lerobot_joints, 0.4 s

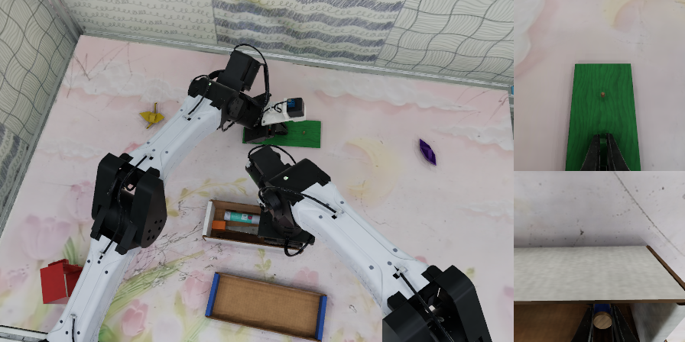R joints 41 126 99 -69 -4 41, 290 -28 40, -13 0 -99, 0 -100 0, 17. L joints -19 157 140 -45 35 58, 542 5 20, 13 -69 -71, -99 -10 -9, 7. Camera 150 12 767, 35 4 -94, 15 -99 1
{"right_j1.pos": 41.4, "right_j2.pos": 126.1, "right_j3.pos": 99.3, "right_j4.pos": -68.5, "right_j5.pos": -4.4, "right_j6.pos": 41.1, "right_grip.pos": 19, "left_j1.pos": -19.3, "left_j2.pos": 157.0, "left_j3.pos": 139.7, "left_j4.pos": -45.1, "left_j5.pos": 35.1, "left_j6.pos": 58.0, "left_grip.pos": 8}

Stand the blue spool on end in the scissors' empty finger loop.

{"right_j1.pos": 41.3, "right_j2.pos": 126.4, "right_j3.pos": 98.9, "right_j4.pos": -67.6, "right_j5.pos": -4.5, "right_j6.pos": 40.8, "right_grip.pos": 15, "left_j1.pos": -19.3, "left_j2.pos": 156.9, "left_j3.pos": 139.7, "left_j4.pos": -45.2, "left_j5.pos": 34.9, "left_j6.pos": 57.7, "left_grip.pos": 3}
